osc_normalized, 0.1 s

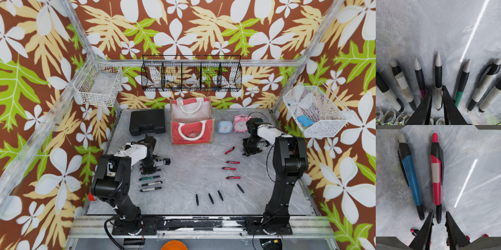R 379 -296 18, -2 0 -100, -98 -19 2, 24. L 271 268 13, 0 0 -100, -98 -19 0, 15. Camera -105 63 901, 62 0 -78, 0 -100 0

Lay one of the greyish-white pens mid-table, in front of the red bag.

[0.010, 0.048, 0.053, 0.000, -0.002, 0.058, 0.46, -0.002, 0.000, 0.038, 0.006, 0.001, 0.000, 0.95]
